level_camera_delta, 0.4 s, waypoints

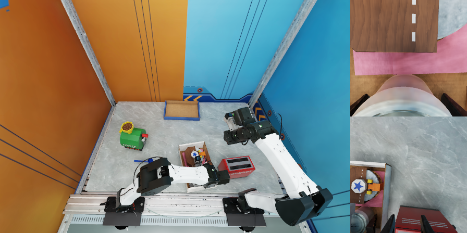R 272 647 391, -10 91 41, 97 0 24, 31. L 130 856 257, -6 93 36, 98 -1 18, 89. Camera 882, 0 77 64, 100 0 0

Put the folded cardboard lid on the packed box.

R500500500500500500501 L493404506498504501501
